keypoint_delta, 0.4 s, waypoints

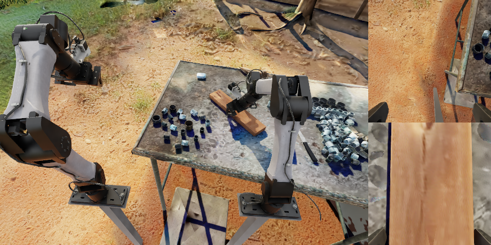R 264 723 737, -26 88 39, 83 0 56, 92. L -342 429 568, 2 88 47, 100 1 -6, 92. Camera 745, 0 75 66, 100 0 0

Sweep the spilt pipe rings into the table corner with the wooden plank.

R500500500533501520467501476 L500500500
